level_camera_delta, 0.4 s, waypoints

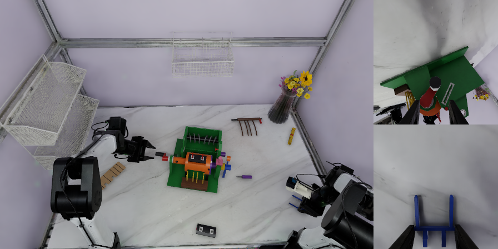R 466 860 303, -15 98 11, 61 0 79, 48. L -145 777 490, 66 71 25, 13 -44 89, 38. Camera 878, 0 77 64, 100 0 0

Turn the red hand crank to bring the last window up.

R489460516503495492458 L524523511501500500499
